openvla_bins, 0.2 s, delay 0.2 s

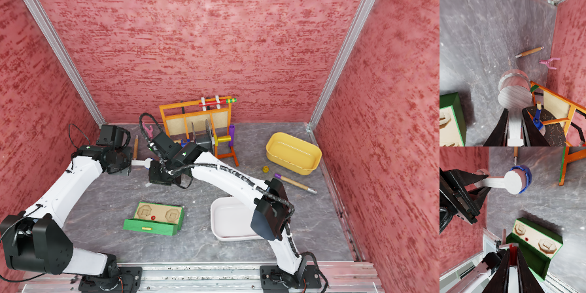R -219 116 757, -60 40 70, 80 22 56, 11. L -353 61 850, -8 14 99, 4 -99 15, 18. Camera 883, 0 -63 -77

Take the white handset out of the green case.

121 149 137 75 167 144 0 128 128 128 128 128 128 8
